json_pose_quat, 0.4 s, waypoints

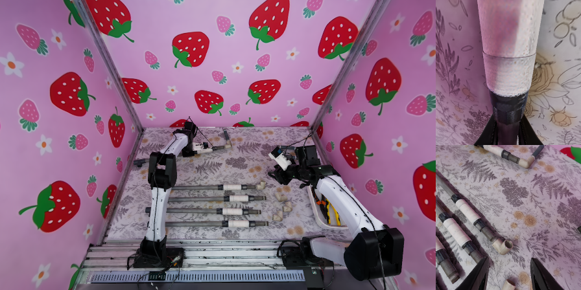R 309 -196 175, 49 49 -72, 70 -71 -1, 48. L 538 236 17, 28 13 -95, -93 -19 -30, 21. Camera -133 45 894, 64 1 -77, -1 -100 -2
{"right": {"position": [0.309, -0.196, 0.175], "rotation": [0.145, -0.858, -0.350, -0.347], "gripper": 0.048}, "left": {"position": [0.538, 0.236, 0.017], "rotation": [0.139, -0.769, 0.620, -0.069], "gripper": 0.021}}

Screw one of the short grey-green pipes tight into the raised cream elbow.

{"left": {"position": [0.537, 0.237, 0.013], "rotation": [0.139, -0.769, 0.620, -0.070], "gripper": 0.036}}
